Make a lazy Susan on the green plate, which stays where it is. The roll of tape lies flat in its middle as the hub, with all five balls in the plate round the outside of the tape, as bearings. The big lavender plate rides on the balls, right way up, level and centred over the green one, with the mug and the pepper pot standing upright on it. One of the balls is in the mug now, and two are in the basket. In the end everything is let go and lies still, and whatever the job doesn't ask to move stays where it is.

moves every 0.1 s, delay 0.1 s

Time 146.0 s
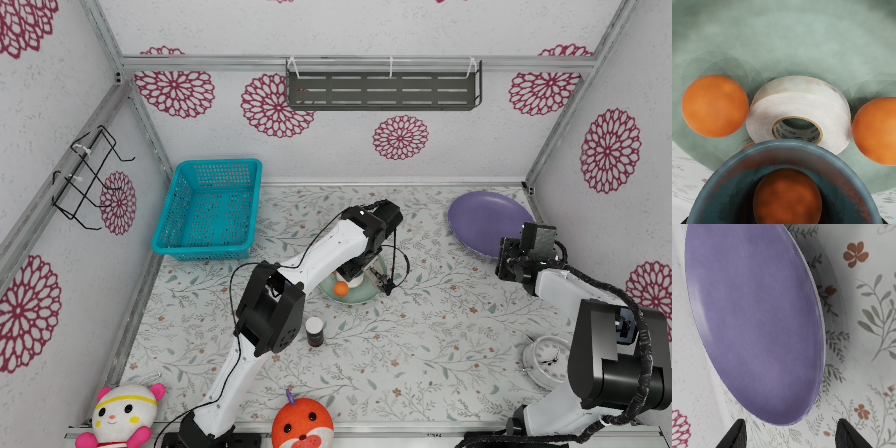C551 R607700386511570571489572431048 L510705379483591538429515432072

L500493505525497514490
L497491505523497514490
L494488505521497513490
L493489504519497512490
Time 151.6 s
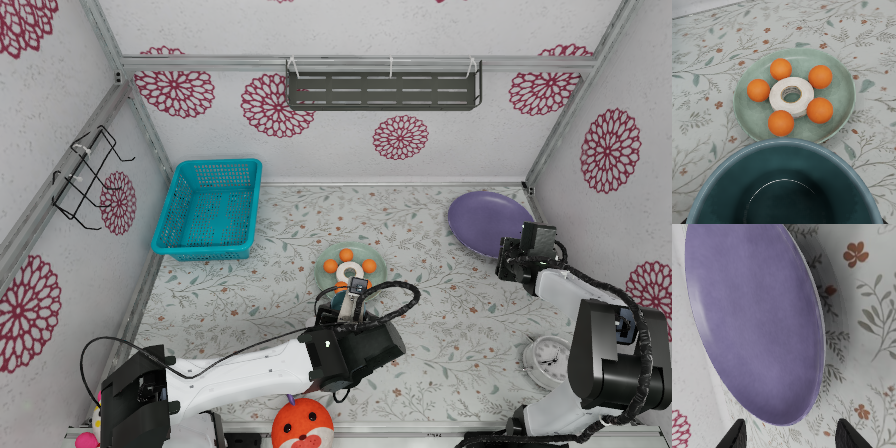C551 R607700386511569571489572431048 L505679336504555583599511488072

L499491498504496489490
L499492500503498492490
L499493500503499494490
L500494500503500495490
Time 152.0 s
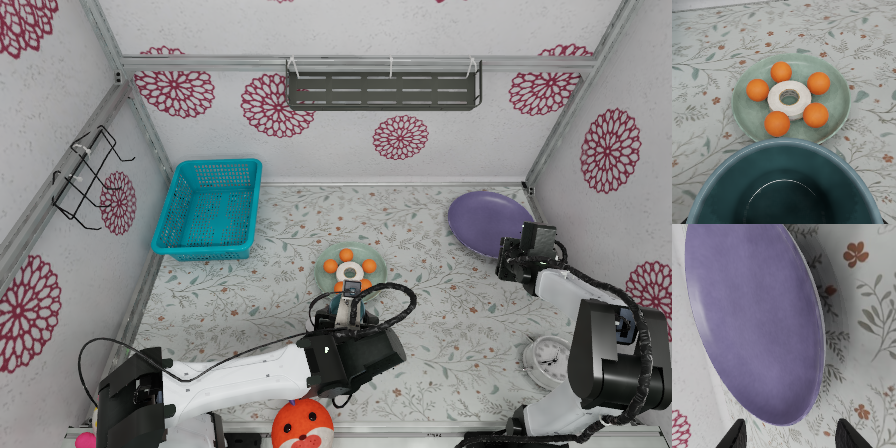C551 R607700386511569571489572431048 L505678335504553584599505491072

L500494500503500495490
L500494500502500496490
L501495500502500497490
L502498500
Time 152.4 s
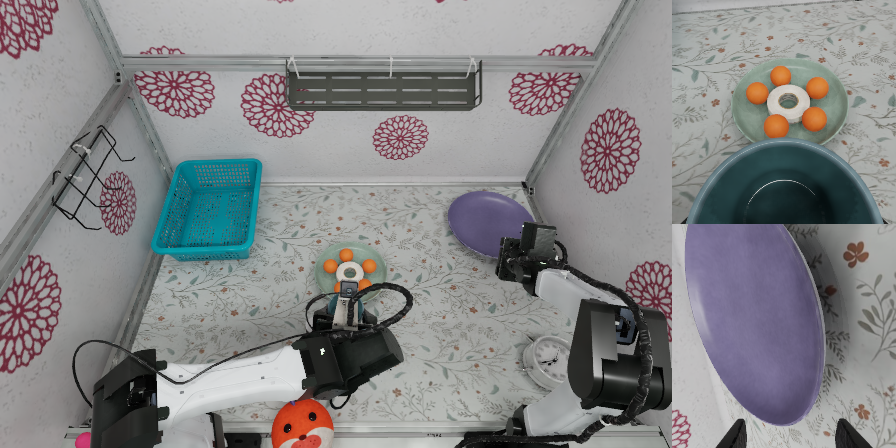C551 R607700386511569571489572431048 L504677335506551586600502492072

hold
hold
hold
hold
